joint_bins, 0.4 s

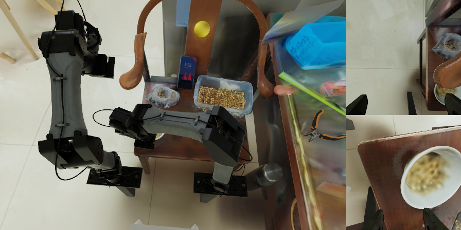R joints 72 100 75 -63 15 -12, 138 84 93, 25 -4 -97, 96 -10 25, 48. L joints 13 78 98 -83 5 11, 281 261 302, 46 2 -89, 2 -100 -1, 92. Camera -174 -16 847, 49 2 -87, 8 -100 2

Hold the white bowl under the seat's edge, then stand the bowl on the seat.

124 135 115 151 128 124 129 128 128 128 128 128 128 255
